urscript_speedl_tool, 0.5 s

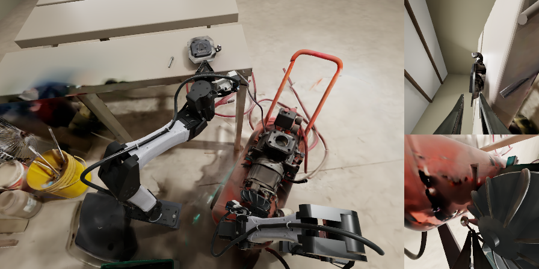R 139 879 145, 32 78 54, 35 -63 69, 0. L -36 514 566, 2 -8 100, 4 100 8, 24. Camera 1343, -8 87 49, 100 9 0

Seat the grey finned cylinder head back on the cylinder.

speedl(in_tool([0.000, -0.030, -0.020, 0.07, 0.00, 0.01]), a=5) # right
rq_move(255) # right
speedl(in_tool([0.001, -0.003, 0.048, 0.00, 0.02, 0.00]), a=5) # left
rq_move(188) # left
